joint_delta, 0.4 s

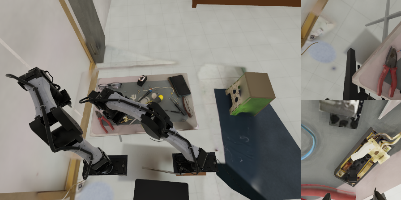R joints 60 141 130 -80 0 96, 237 184 53, -2 -1 -100, -58 -81 2, 41. L joints 35 102 95 -84 0 0, 263 417 167, -1 0 -100, 58 -81 0, 35. Camera -91 -8 883, 47 0 -88, -3 -100 -2

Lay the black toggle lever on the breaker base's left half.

R500465559460503500501 L500500500500500500501
